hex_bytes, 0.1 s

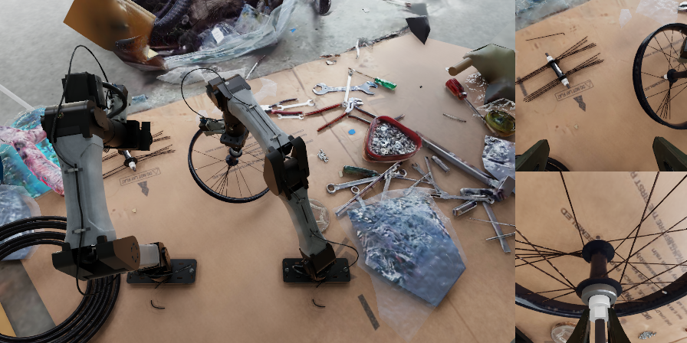R -52 787 517, 3 100 -4, 29 3 96, 17. L -311 620 428, 2 89 46, 100 -1 -1, 92. Camera 926, 1 88 48, 100 -1 0

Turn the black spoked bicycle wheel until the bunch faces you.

7F17F982F8177FA7B0FFF800800800800800800000
